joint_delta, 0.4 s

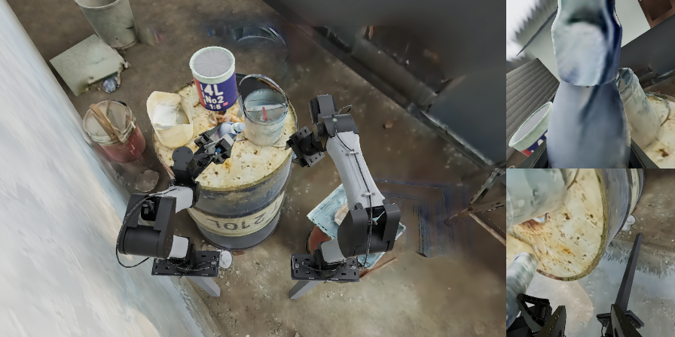R joints 10 83 80 -68 -22 63, 293 -102 1078, 21 42 -88, -70 -56 -44, 41. L joints -5 79 21 60 31 36, 361 101 1082, 81 -59 3, -46 -66 -60, 61. Camera -181 -3 1861, 47 2 -88, 3 -100 0

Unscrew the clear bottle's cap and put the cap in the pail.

R588487617469537682499 L495507487511503509461
